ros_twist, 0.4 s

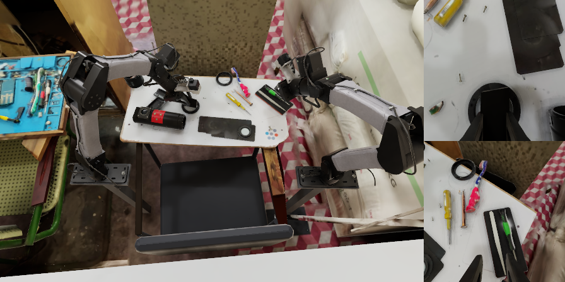R 298 -244 128, 55 36 -75, 55 -84 0, 28. L 296 101 41, -13 -56 -82, -97 25 -2, 25. Camera -289 -25 908, 43 3 -90, 2 -100 -2

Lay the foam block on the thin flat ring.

right_twist: {linear: {x: 0.000, y: 0.000, z: 0.000}, angular: {x: 0.00, y: 0.00, z: 0.00}}
right_gripper: {position: 0.027}
left_twist: {linear: {x: 0.000, y: 0.000, z: 0.000}, angular: {x: 0.00, y: -0.01, z: -0.02}}
left_gripper: {position: 0.022}
